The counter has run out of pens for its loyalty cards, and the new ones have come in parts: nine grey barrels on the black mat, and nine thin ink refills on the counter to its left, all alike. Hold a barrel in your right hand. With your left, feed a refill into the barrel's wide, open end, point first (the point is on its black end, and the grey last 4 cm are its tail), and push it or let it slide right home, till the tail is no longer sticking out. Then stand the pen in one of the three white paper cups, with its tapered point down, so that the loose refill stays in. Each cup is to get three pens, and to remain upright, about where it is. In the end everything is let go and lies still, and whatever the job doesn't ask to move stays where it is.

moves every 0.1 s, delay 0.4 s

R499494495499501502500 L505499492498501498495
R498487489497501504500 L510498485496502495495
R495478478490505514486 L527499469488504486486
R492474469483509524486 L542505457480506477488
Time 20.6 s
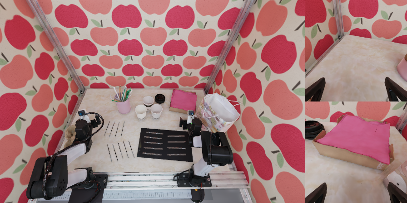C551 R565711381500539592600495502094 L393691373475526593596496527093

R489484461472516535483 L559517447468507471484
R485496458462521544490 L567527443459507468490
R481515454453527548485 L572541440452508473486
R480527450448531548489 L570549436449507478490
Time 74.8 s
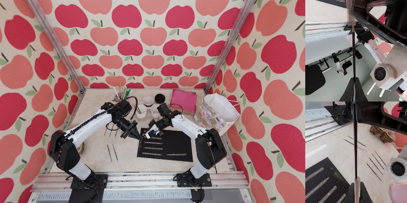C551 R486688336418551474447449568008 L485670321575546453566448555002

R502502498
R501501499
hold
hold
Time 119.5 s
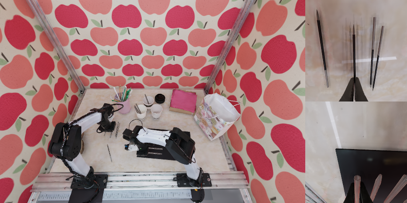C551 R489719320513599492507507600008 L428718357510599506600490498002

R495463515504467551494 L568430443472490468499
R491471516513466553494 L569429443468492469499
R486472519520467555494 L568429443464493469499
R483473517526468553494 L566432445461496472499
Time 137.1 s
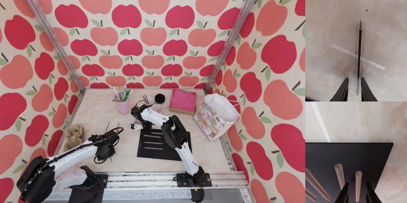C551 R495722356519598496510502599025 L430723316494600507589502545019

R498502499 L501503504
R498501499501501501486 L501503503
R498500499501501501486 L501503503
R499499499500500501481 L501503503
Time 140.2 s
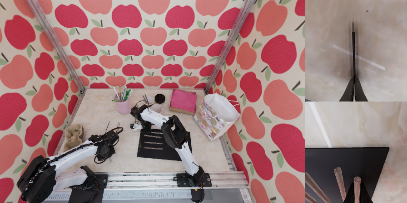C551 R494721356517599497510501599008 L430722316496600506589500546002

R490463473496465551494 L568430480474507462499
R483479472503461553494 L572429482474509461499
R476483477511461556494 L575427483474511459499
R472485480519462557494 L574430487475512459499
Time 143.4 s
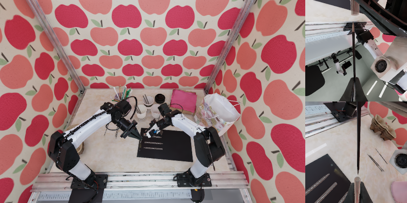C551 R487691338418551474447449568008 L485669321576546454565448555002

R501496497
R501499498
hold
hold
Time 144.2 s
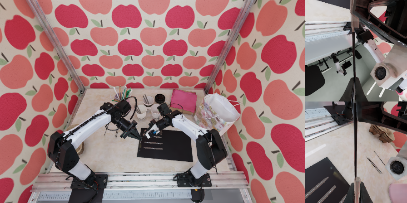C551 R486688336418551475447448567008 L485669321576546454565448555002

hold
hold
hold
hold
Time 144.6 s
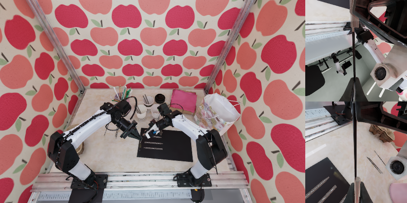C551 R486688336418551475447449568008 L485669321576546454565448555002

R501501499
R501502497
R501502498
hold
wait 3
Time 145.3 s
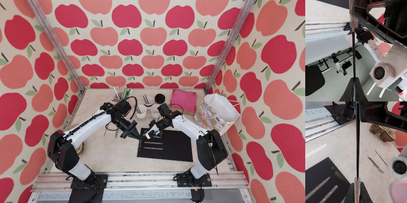C551 R486688335418552475447449568008 L485669321576546454566448555002

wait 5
R499500499
R499499498 L500500501
R499499498 L501502503
R499498498 L501504504
R499498498 L502510508
R499498498 L502515512
R500498499 L503520517
R500498499 L502522520
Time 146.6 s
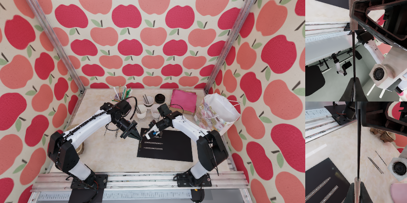C551 R486688335418552475447449568008 L485669321575547454566448555002

R500497499 L502520519
R500497500 L502517517
R500498500 L501513513501501499514
L501509511501501499505
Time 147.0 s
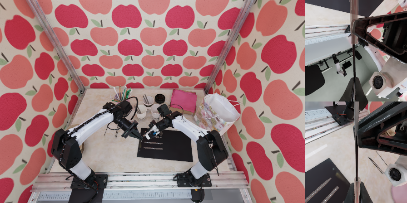C551 R486688335418552474447450568008 L485674324575547453566450556002

L500504508501500499507
L499500507
L493495510502499499508
L488492513503499499500
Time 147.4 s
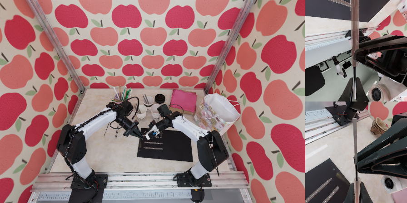C551 R486688334418552474447450568008 L486679328575546453566450556006

R500498502 L470492521509498502506
R500496503500501500494 L455495527514497505500
R503485514498508497494 L437507531524499513500
R504474524495515494494 L427515531533502519500
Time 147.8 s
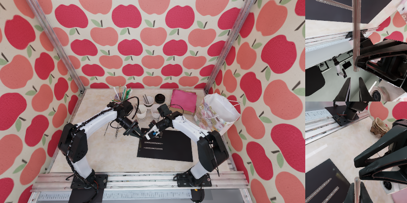C551 R486688334418552474447450568008 L485680330575546453566449556013

R506460547490528492494 L422523529537507524500
R508454563486539489494 L419528528538510528500
R508459577481546490494 L418539527534513531500
R506468583478549492494 L418547529531514534500
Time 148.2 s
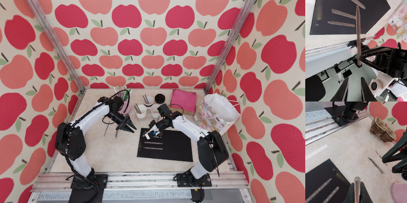C551 R486687335418552476448452571008 L471680340575557466566446552018

R504482590474551496494 L419552532529518537500
R503492595473553499494 L420552535528521539500
R502493594476553505494 L427553535526524538500
R501488591480553510494 L433554535523524538500
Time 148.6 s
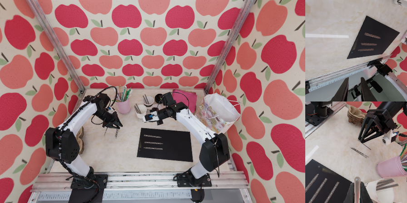C551 R487670353417555499473461588008 L448689349556582486581450531018

R502487574486544511494 L449546529517519530500
R501486561491535510494 L462537526513514522500
R502489542497523507494 L475522521509508514500
R502490530501514505494 L483511516507505509500
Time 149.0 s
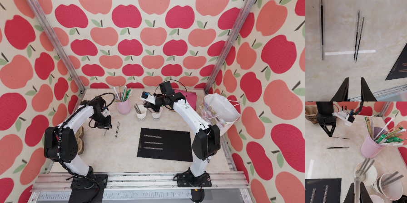C551 R487666378423559523519487597008 L426706355523597499597477507018

R502492522503509503494 L489504512505503506500
R502493519504506501494 L491503507503502505500
R501494518505504501494 L492503504501501504500
R501494518506504500494 L493504503501501503500
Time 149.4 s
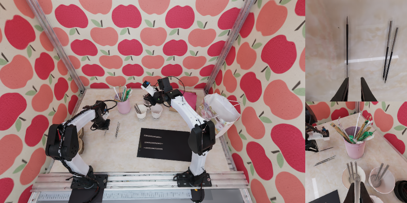C551 R487665390428558538548503588008 L418716360506600507600495493018

R501495515505503500494 L494503502
R501496511504502500494 L496503501
R501496506 L498502501
R500498502
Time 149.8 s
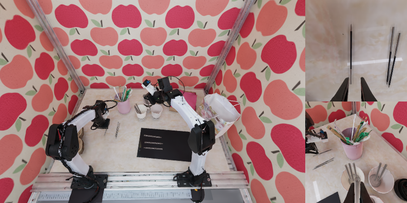C551 R487664392429558540551504586008 L416716362503599510600498491018

hold
hold
hold
hold
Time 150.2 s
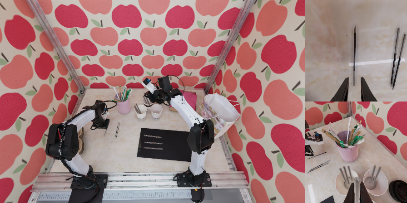C551 R487663395430556544554501584008 L415717362501599510600500490018

R497500508503499502494
R495499518506499505494
R492498530510499508494
R491498538513499510494
R491498533512498510494
R491497525511498509494
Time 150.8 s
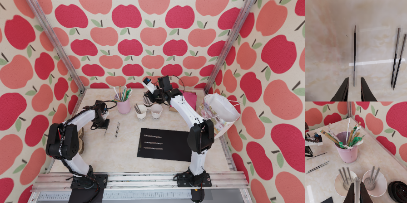C551 R487663397429555545554500584008 L415717362501599510600500490018

R492502513507497507494
R494511504505497506494
R496530499501497504494
R498547497499498502494
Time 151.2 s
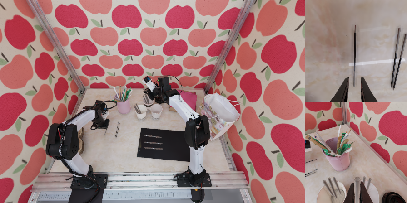C551 R485666408427546551555495583008 L415717362501599510600500490018

R499551498
R499552498
R499544499
R499537499
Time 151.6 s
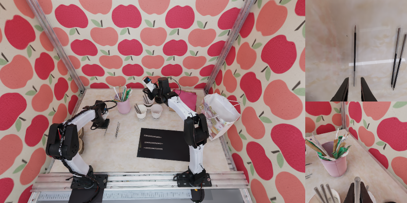C551 R484670410425540553554492584008 L415717362501599510600500490018

R499523499
R499515497
R500510496
R500509495
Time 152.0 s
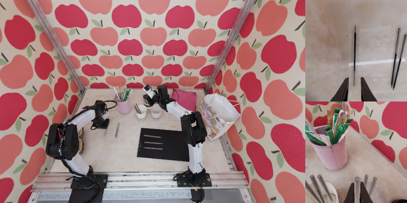C551 R484686410425541552554493584008 L415717362501599510600500490018

R501510495498499501505
R501512494497499501500
R501513494496499500514
R501511495496499500506
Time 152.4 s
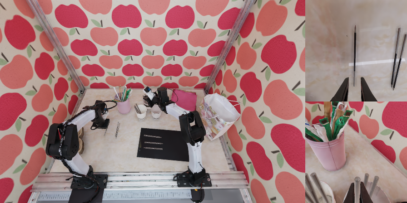C551 R484688411424538553554491584008 L415717362501599510600500490018

R504503494498499500505
R508499492
R517492479493502494505
R522481468490504490500
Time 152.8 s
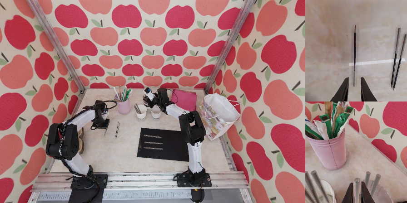C551 R484690410424538553554492584014 L415717362501599510600500490018

R522476444484504480500
R522477427480503472500
R516497412476498465500
R511516402473494460500
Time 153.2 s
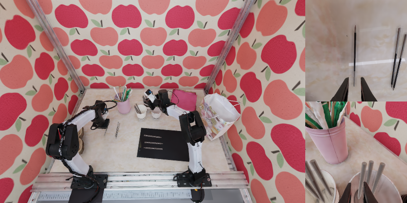C551 R487695407425544550554497584018 L415717362501599510600500490018

R511531401475489456505
R514535400477486454505
R516536405481480453505
R516535411484476452500
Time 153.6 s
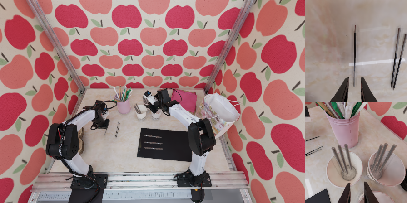C551 R490688388437567541554500584019 L415717362501599510600500490018

R518543426487474451500
R522551436488474450500
R526542456491479458500
R526528473495484467500
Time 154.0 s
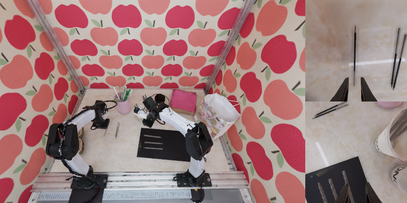C551 R487699358465593514538500592025 L415717362501599510600500490018

R523507488498490479500
R519495496500494487500
R516490496500495490500
R515491495499496491500
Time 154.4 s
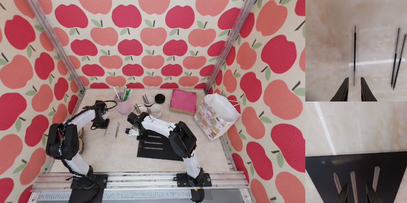C551 R486717339503600498514501599026 L415717362501599510600500490018

R514491495499496492500
R514491495499496492500
R513493494498497493500
R511495494498498494500
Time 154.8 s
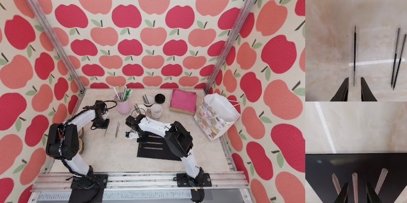C551 R488719339511599499511500599026 L415717362501599510600500490018

R509497494498499496500
R505498495498499497500
R502499497
hold
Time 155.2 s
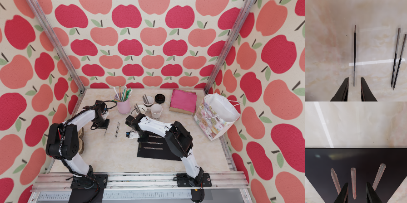C551 R490717339514599499509499600026 L415717362501599510600500490018

hold
hold
hold
R499504500 L500503500
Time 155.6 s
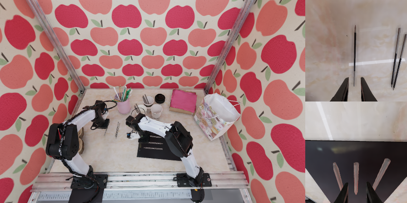C551 R491717338518598498507501600026 L415717362501599510600500490018

R499507499 L499507501500501500500
R499512499 L499513501
R499518499 L499519501
R500521499 L500521501
R501523498 L500519502
R500519498 L500513504
R500515499 L500509504
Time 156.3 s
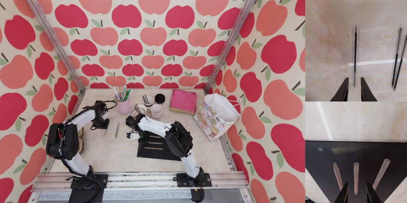C551 R491717338517598498507500600026 L415718362501600510600500491018

R500511499 L500507504
R501510498 L500506503
R502510498 L500506502
R503510497 L500506501
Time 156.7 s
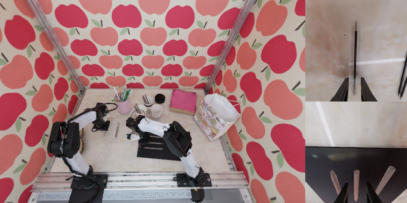C551 R491721338518598498507500600026 L415723361501600509600500491018

R502508498499501500485 L500506501
R500505499500501500485 L500505500
R499502500500501500481 L500503501500501500490
R500501500500501500489 L500502500500501500490
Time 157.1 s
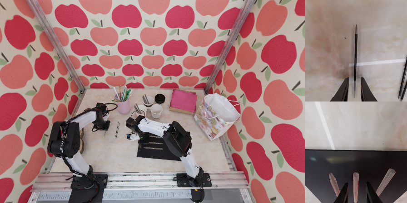C551 R491722338517598498507500600026 L415723362501600510600500491018

R500501500500501500494 L501502500500501500486
R500501500500501500494 L504503499500501499492
R500500500500501500494 L506503499
L506503499
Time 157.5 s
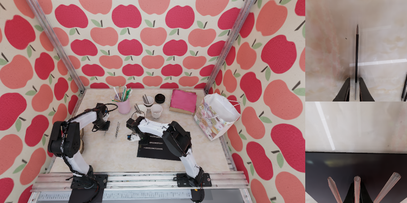C551 R491723337518598498507500600008 L414724362500600510600501490011

L505503499
L505503498
L505503499
L505503499
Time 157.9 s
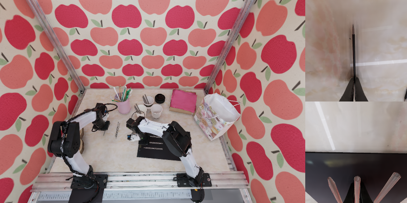C551 R491723337518598498508500600008 L413724362499599510600502490002

L504503499
L504503499
R500495500 L508494497499500497499
R500489500499499501494 L512486495499499495499
R500475501496497506494 L524468488498494488499
R499462501493494510494 L536450481498489481499
R498447502490489520494 L550433475496483474499
R498434503489486528494 L559425470495479469499
R498432502490481536494 L565429462489480467499
R495436501492477541494 L568435454484482467499
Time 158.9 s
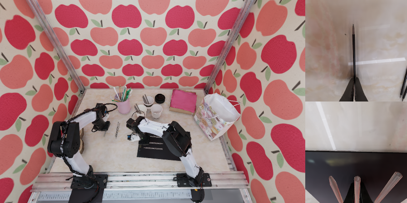C551 R491723337517598496507503600008 L415723360504600507600497492002

R492448499496473544494 L570438451479485469499
R492458496499471546494 L570437450477488470499
R489467497505470548494 L570436450475491471499
R485468500511470550494 L569436449472492472499
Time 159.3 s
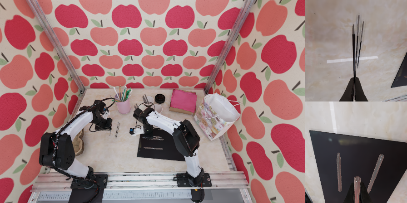C551 R493709340495599487496513599008 L431704353529595507595470508002

R481469501518470551494 L569436447468494474499
R479468502523471552494 L568436447464495474499
R478468500525473549494 L565440450461497477499
R477466500527474546494 L561446455458499480499
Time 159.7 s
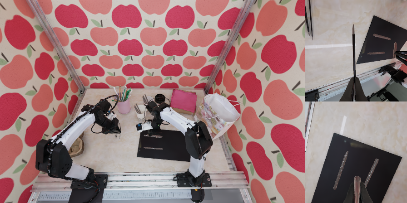C551 R495702341462590478471511595008 L452690340553584493583450523002

R478465497524478539494 L550461469464500486499
R481465495521482533494 L538473481471501490499
R485467495516488524494 L522481491482500493499
R489469495512492518494 L513485498489500494499
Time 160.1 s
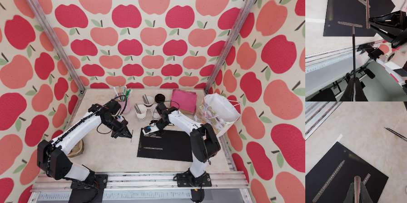C551 R493701340435572476450483585008 L472676327570565471571442539002

R492472496508495513494 L508485498494500495499
R495476496505496510494 L506484497496500495499
R496479496504497509494 L505483496497500495499
R497480496503498508494 L504483496497500495499
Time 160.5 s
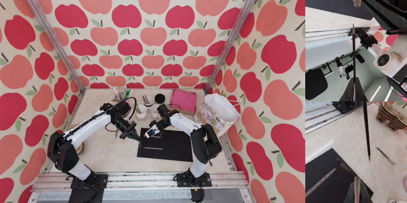C551 R489697339423559475445459572008 L483673322573552455568449552002

R497480496503498508494 L504483496497500496499
R497481496503498507494 L504484496497500496499
R497483497503498506494 L503486496497500497499
R498489498502499504494 L502491495497500498499
